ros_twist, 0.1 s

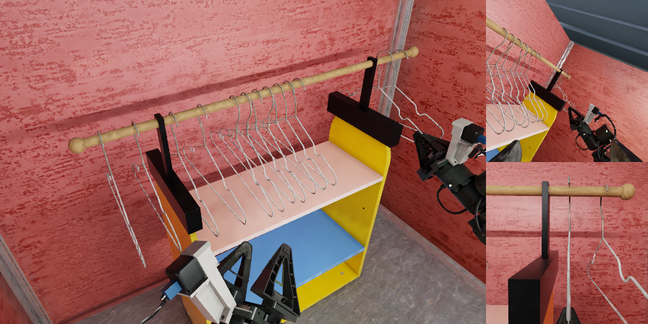R 430 -315 522, 92 3 39, 2 -100 2, 2. L 269 188 586, 56 -74 37, -79 -35 50, 70. Camera -2 351 952, 73 -37 -57, -47 -88 -3

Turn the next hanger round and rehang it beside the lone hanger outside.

right_twist: {linear: {x: 0.001, y: -0.005, z: -0.002}, angular: {x: 0.02, y: 0.04, z: -0.01}}
right_gripper: {position: 0.000}
left_twist: {linear: {x: 0.000, y: 0.000, z: 0.000}, angular: {x: 0.00, y: 0.00, z: 0.00}}
left_gripper: {position: 0.070}
